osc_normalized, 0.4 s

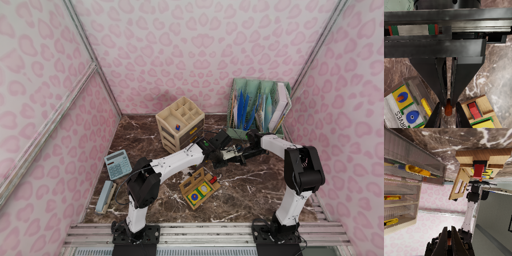R 297 -106 136, -16 92 -36, -96 -23 -16, 7. L 290 -90 153, 27 -43 -86, -96 -22 -19, 19. Camera -117 55 887, 64 1 -77, 0 -100 -1

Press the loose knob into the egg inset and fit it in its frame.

[0.000, -0.001, -0.003, 0.000, 0.000, 0.000, 1.00, 0.001, 0.002, -0.001, 0.001, 0.004, -0.005, 0.28]
